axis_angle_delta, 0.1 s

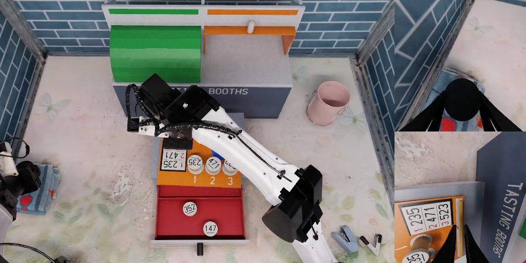R 349 56 177, 32 13 -94, 95 -3 32, 16. L 276 476 75, 65 21 -73, 34 -94 3, 55. Camera 2 -4 867, 45 1 -89, 1 -100 -1

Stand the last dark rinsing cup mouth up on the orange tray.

right position: 1.0 1.5 1.6; rotation: 0.86 -0.50 -0.09 9.9; gripper: 1.5
left position: 0.1 -3.8 2.9; rotation: -0.88 -0.46 -0.13 12.6; gripper: 5.0
